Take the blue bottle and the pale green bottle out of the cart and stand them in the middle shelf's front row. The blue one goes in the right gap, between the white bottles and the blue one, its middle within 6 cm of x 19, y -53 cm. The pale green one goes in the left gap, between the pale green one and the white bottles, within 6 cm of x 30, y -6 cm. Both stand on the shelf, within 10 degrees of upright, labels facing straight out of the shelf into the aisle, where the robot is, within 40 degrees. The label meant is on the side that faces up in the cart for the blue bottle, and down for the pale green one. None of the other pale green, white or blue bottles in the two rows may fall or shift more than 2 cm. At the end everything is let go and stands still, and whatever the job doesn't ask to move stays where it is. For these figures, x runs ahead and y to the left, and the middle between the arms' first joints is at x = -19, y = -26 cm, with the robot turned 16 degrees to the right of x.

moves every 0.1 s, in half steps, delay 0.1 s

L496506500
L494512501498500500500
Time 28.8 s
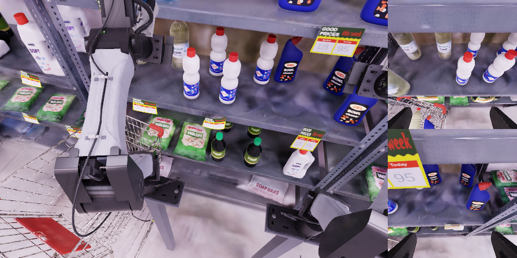C552 R603591359523553582596499473093 L471592394524554581596499473092

L482540500492502503500
L470560499490504503500
L474560499490508503500
L478558498492512503500
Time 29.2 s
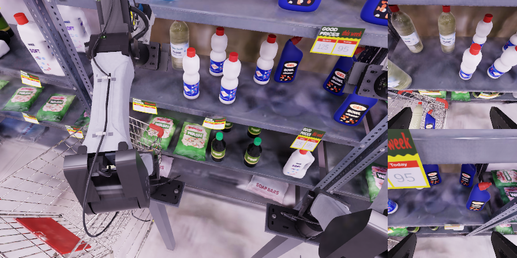C552 R603591359523553582596499473093 L467599393521559578597498475092

L478560498492514503500
L474568499492514503500
L474568501492514503500
L474570501492516503500
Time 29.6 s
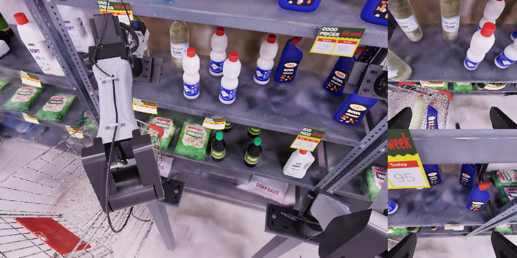C552 R603591359523553582596499473093 L461611392521565573597498474092

L474570501492516503500
L474570499494514503500
L474568499496514502500
L472568499494514503500
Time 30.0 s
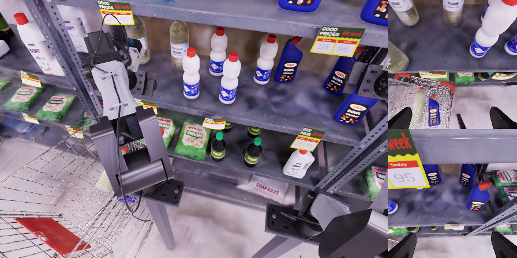C552 R603591359523553582596499473093 L455624392523571567596496471092

L472570499494514503500
L470570499494512503500
L470570497494512503500
L470570497494510503500
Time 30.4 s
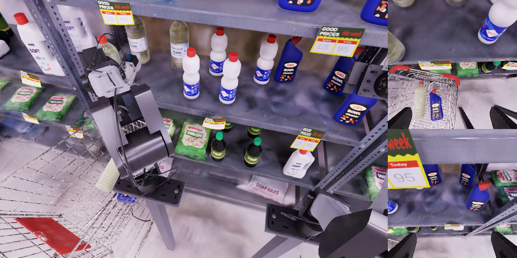C552 R603591359523553582596499473093 L449637391523576561595496469092

L470572497494510505500
L472572497494510505500
L469574495492510505500
L467576492490508505500
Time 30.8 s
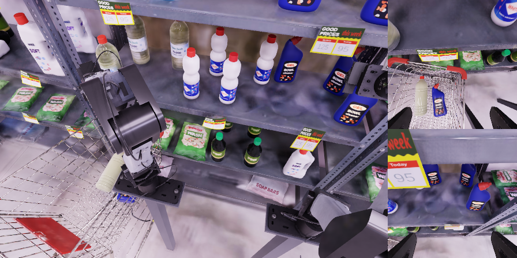C552 R603591359523553582596499473093 L444650391524580556594496466092

L465576492490506505500
L463578490489506507500
L462580488487506509500
L462578488487504509500
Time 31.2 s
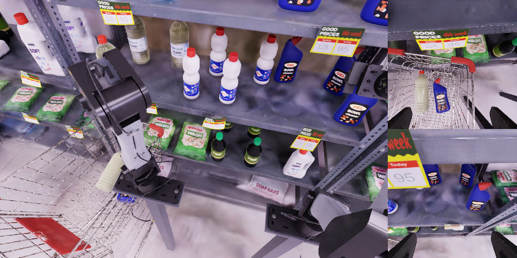C552 R603591359523553582596499473093 L438663390523584550593496464092

L462580488487504509500
L460580486487502509500
L462580486487502509500
L460580486487502509500
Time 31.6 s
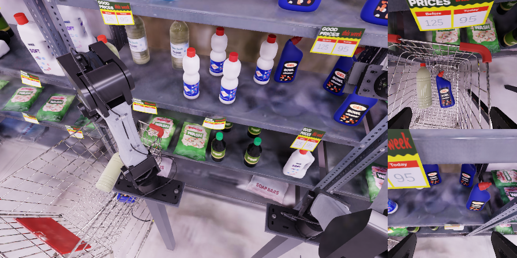C552 R603591359523553582596499473093 L432676389520588543593497463092

L460580488485502512500
L457578491487500511500
L449574498490500515500
L444572502490498517500
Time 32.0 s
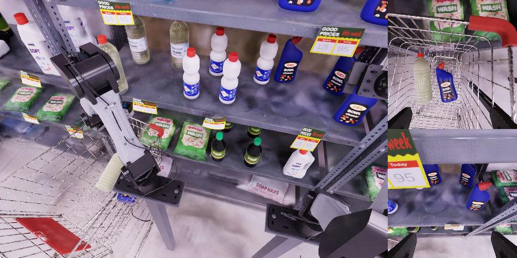C552 R603591359523553582596499473093 L428690386517592535593497463092

L444572504490498515500
L444574502490498515500
L444576502490496517500
L446574500490496517500
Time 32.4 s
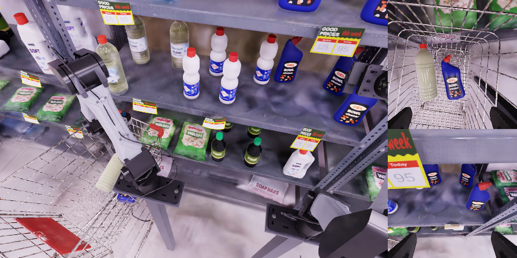C552 R603591359523553582596499473093 L422703386510595530593502464092

L447576498490496517500
L445578498490494517500
L445576498490494517500
L445578498488494519500
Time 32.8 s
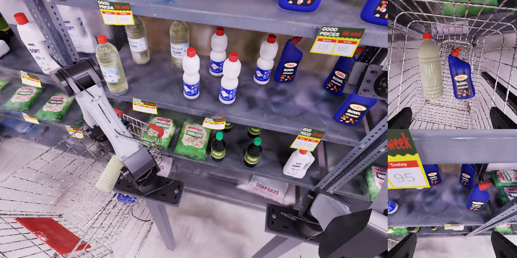C552 R603591359523553582596499473093 L416716385502597525593507465092

L445578498488492519500
L447578498488492519500
L450578502488492519500
L452572505488490519500
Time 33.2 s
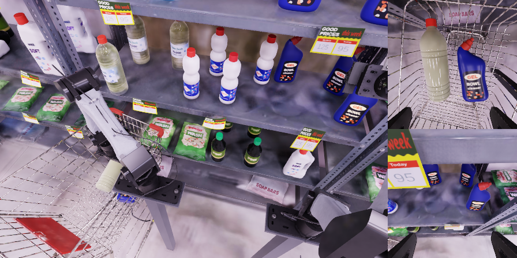C552 R603591359523553582596499473093 L409729385493598518593513466092

L458564507488490517500
L462552506490490515500
L475534507495494513500
L481528508495494511500
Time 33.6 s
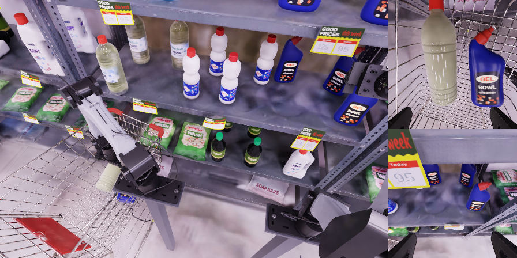C552 R603591359523553582596499473093 L403739385485598512593518469092

L483528510495494509500
L483530512495494509500
L489526507495496507500
L492524503495496507500
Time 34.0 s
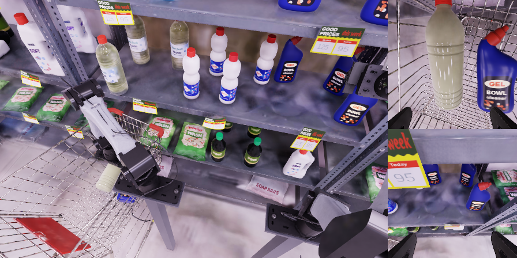C552 R603591359523553582596499473093 L400742387480598510593522470092

L492524503494496505500
L492524505496496504500
L492524505497496506500
L494518503496496504500
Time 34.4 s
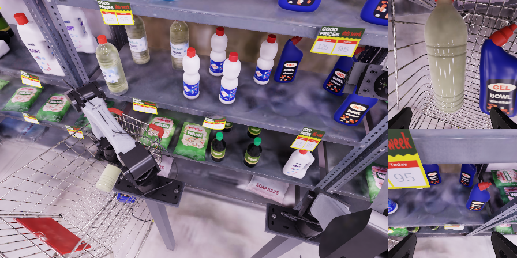C552 R603591359523553582596499473093 L399745387478597508593523470092

L498514502
L496508504
L498508504
L500508502
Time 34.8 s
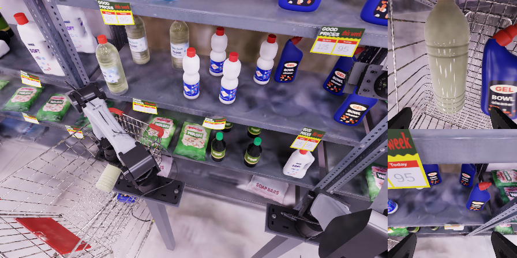C552 R603591359523553582596499473093 L399746387477597507593524471092

L500508502
L500506502
L502504500
hold
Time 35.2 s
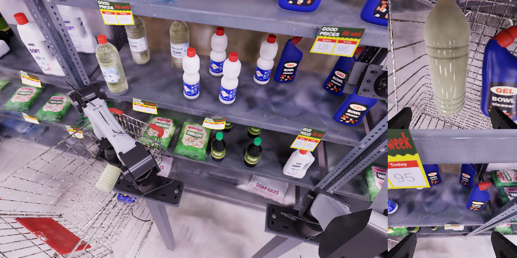C552 R603591359523553582596499473093 L399747387477597506593524471092

hold
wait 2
L494512503
L491522507
L483546510
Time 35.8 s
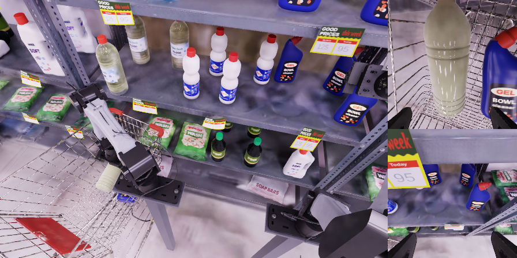C552 R603591359523553582596499473093 L398748388476597506593524472092

L477564513
L479556508
L484544504
L484534502
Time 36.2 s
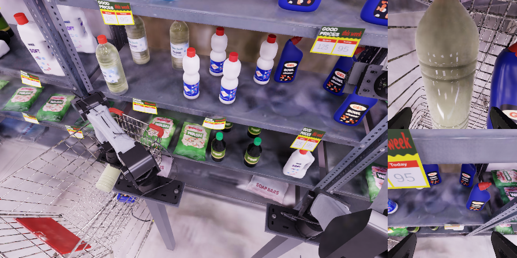C552 R603591359523553582596499473093 L396758390477597506593524472092

L480536502
L484538498
L483540494
L483540492
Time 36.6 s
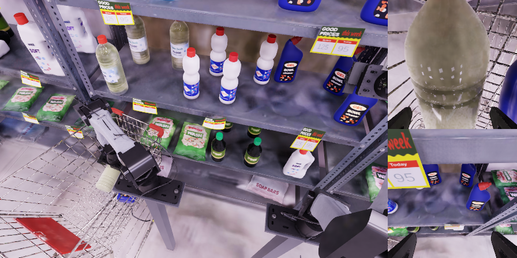C552 R603591359523553582596499473093 L394764392476597506593525472092

L481534494
L483530494
L485520496
L487512495
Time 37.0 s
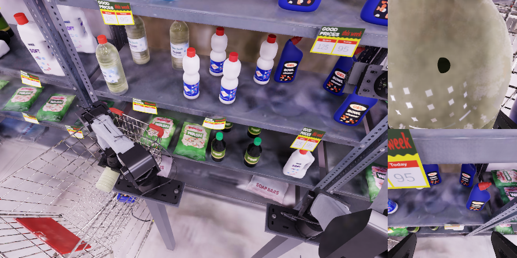C552 R603591359523553582596499473093 L393770392476597506593524472092

L489504493
L489502493
L489500493500500500460
L489500493500500500460
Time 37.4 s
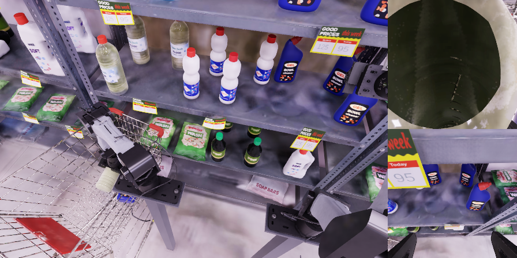C552 R603591359523553582596499473093 L392771392476597506593525472085

L497502490500500498460
L497502490500500498460
L497502490500500498460
L497504490
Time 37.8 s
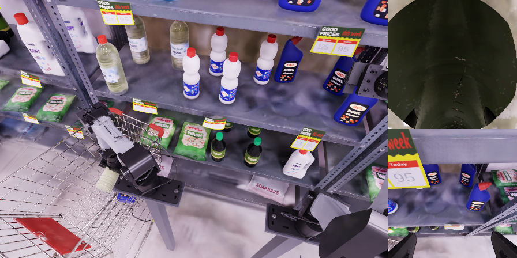C552 R603591359523553582596499473093 L392771393475597506593525472078

L497496490
L499488490
L498470486
L498452486
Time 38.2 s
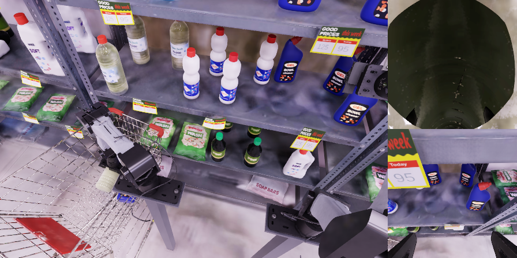C552 R603591359523553582596499473093 L392771392476597507592525471078

L496416486
L485382506
L461346532509502511490
L433360568516502518490
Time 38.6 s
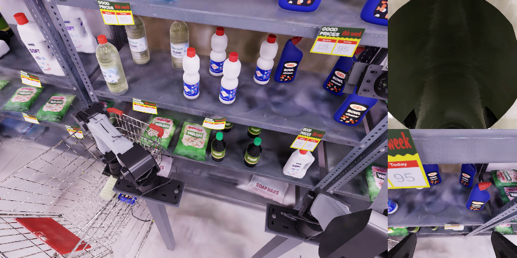C552 R603591359523553582596499473093 L403767378486599497595512471078

L415386588521500524490
L415416588521500524490
L435392564516500520490
L445402552514500517490
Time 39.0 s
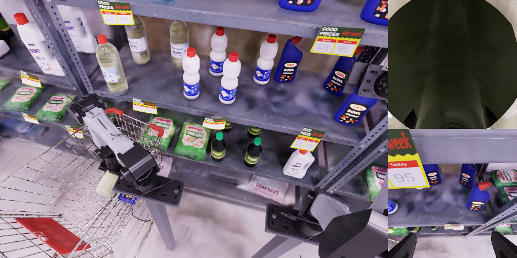C552 R603591359523553582596499473093 L400758381484599500594515471078

L440406557514500519490
L435424566516500520490
L437430565516500518490
L441432563516500518490
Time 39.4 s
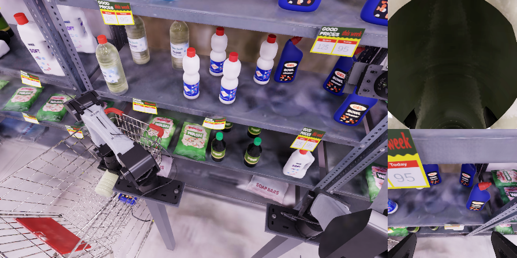C552 R603591359523553582596499473093 L400755380485599500595514471078

L440432561516500518490
L442436559514500519490
L448446554512500517490
L460458541509500513490
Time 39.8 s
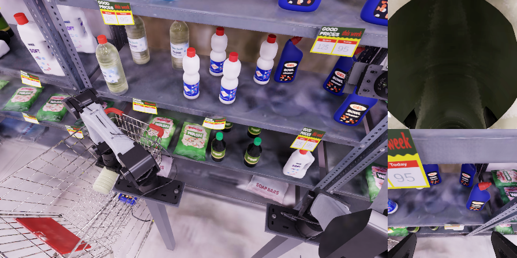C552 R603591359523553582596499473093 L397751383482598503594518471078

L477476525505500508490
L489490509
hold
hold
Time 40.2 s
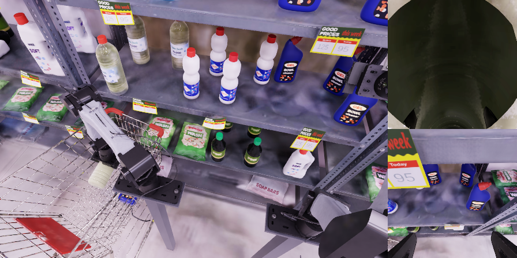C552 R603591359523553582596499473093 L393747387478597507593523472078

hold
hold
hold
hold
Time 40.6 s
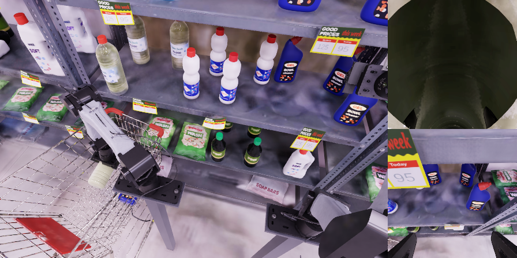C552 R603591359523553582596499473093 L393747387478597506593523472078

L498500504
L498500504
L498494498502502500490
L501490492502504498490
L513466476503512492490
L524444461504520485490
L522442463506522485490
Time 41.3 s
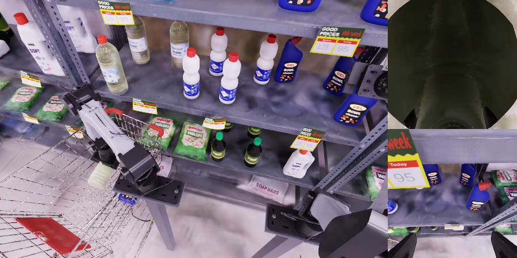C552 R603591359523553582596499473093 L394744385480598506593521469078

L525438473510526485490
L538432482514530482490
L552428482515532476490
L559428489517532474490
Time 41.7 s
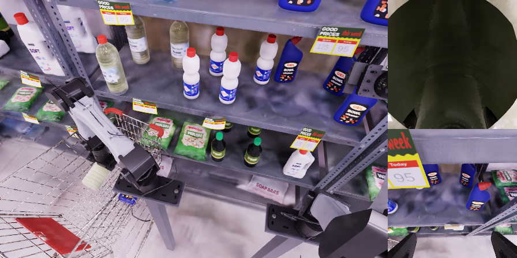C552 R603591359523553582596499473093 L396733379485598509590517460078

L562428497519532474490
L565428503521532475490
R494500501502496500500 L570428510523530475490
R488500501502494502500 L572428514523530473490
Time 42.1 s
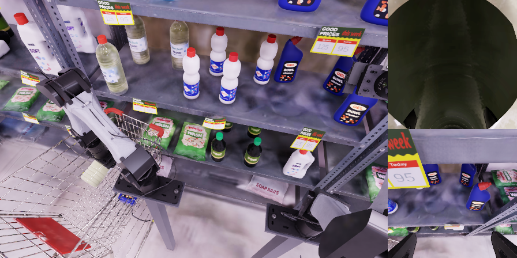C552 R603591359523553582596499473093 L402720377495599515585512449078

R484504502502490502500 L574430516523528471490
R474504503506484503500 L575430520525526473490
R464502504509478505500 L577428524527526473490
R458496505512474503500 L581428525527526471490
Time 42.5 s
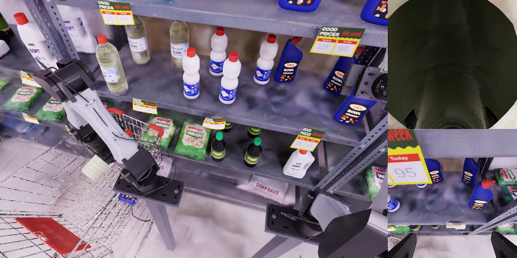C552 R601593359520554582597501476093 L409708378505598520579509440078

R450494505514470502500 L583428525527526471490
R444498504517466504500 L588430529529526471490
R440500505517464504500 L592430530529524471490
R436500503517460506500 L594430530531524468490
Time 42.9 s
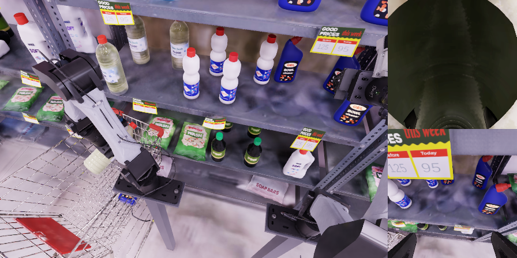C552 R595594359509549587599505487093 L415696379513596525573508432078

R434500503517460506500 L596428530531522466490
R432498503519458506500 L596428528531522466490
R432498501519458506500 L598428529532520464490
R429500498519456506500 L602428529534518464490
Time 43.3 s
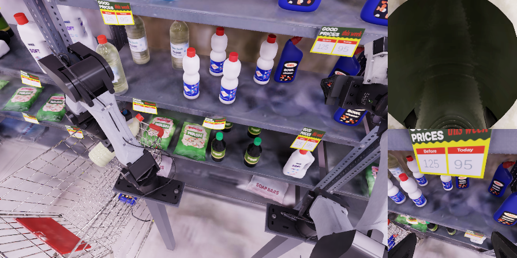C552 R587595360493541591600508504093 L424685381522593530567508426078

R429502498519458506500 L602430529532518462490
R427500496519458506500 L608430526532516460490
R425500494519456506500 L610430526534516458490
R425500492517456508500 L611430524533514456490
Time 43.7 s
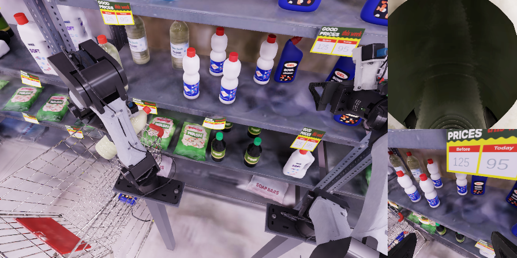C552 R579596360477533592597510521093 L433675383529589535561511422078

R427500492517456508500 L613430524533514452490
R426500490517456508500 L617430523533512450490
R426502488515456508500 L617430521532512446490
R428502486513456511500 L621430517530510442490
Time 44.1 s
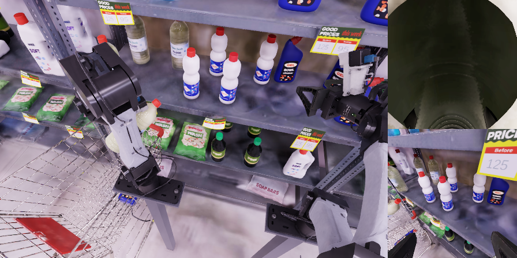C552 R570597360460524588591509540093 L444666384538583540556514418078

R428502484513456511500 L624430514529510438490
R430504484511458513500 L624428512527508437490
R431506479509458513500 L626426508525510433490
R433506477507458511500 L625424506522510429490
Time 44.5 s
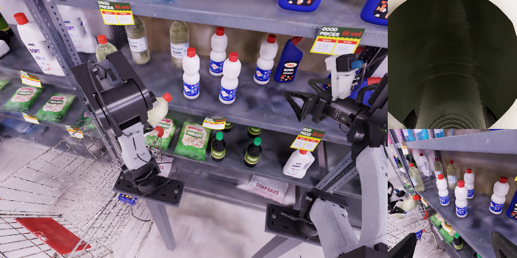C552 R561598359443516581582507557093 L457660384549575545553515417078

R435506475507458511500 L623422503522512429490
R435506475507458509500 L623418499520514425490
R437510475505456510500 L624416492518518424490
R439512475503458510500 L621414487516520422490
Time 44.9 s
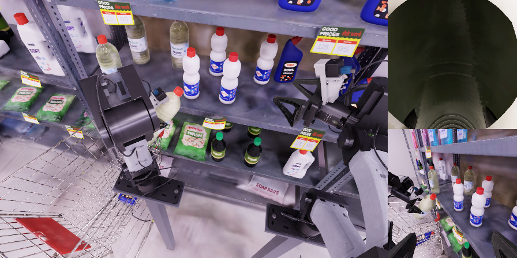C552 R553598357428508569570504572093 L470654384560564548552515416078

R441512472503458508500 L620412479512524422490
R440512470501458508500 L619410469505528421490
R442510470501458506500 L616408461502534423490
R442510470501458506500 L613408451498540424490
